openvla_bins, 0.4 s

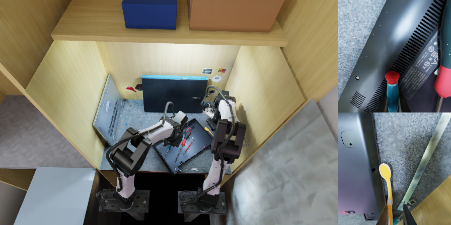R 249 88 1048, -1 55 84, 86 -42 29, 17. L 14 160 1023, 4 42 91, 90 37 -22, 13. Camera 973, 2 -56 -83

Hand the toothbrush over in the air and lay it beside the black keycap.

127 135 133 126 126 127 47 127 128 128 129 126 128 0
